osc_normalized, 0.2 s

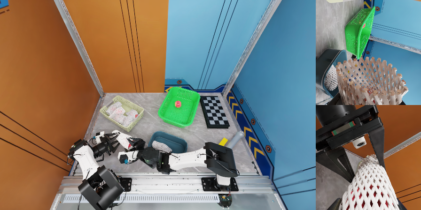R 162 217 206, 57 81 -11, 54 -27 80, 59. L 201 273 198, 68 -71 -19, 28 2 96, 54. Camera -135 50 879, 65 0 -76, 0 -100 0

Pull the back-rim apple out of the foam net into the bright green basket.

[-0.006, -0.001, 0.005, 0.000, 0.000, 0.000, 0.65, -0.005, -0.005, -0.007, 0.004, 0.013, -0.002, -0.39]
